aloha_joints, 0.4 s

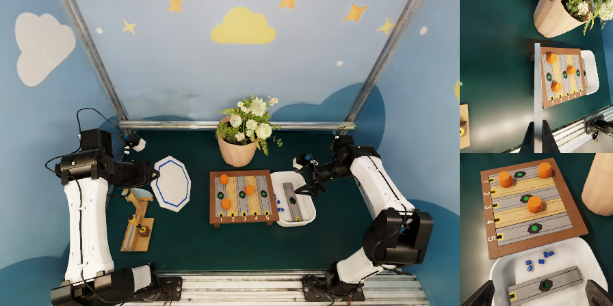R joints -3 91 81 -71 -45 -78, 314 -205 207, 14 69 -71, 98 -20 -1, 91. L joints 16 74 93 -85 36 5, 260 278 318, 47 -47 -74, -9 -86 50, 6. Camera -125 58 890, 64 -1 -77, 0 -100 2
[0.280, 1.289, 1.628, -1.485, 0.627, 0.084, 0.06, -0.055, 1.596, 1.408, -1.232, -0.778, -1.355, 0.99]

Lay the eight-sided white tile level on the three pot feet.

[0.192, 1.338, 1.421, -1.233, 0.862, -0.100, 0.00, -0.055, 1.596, 1.408, -1.232, -0.778, -1.355, 1.00]
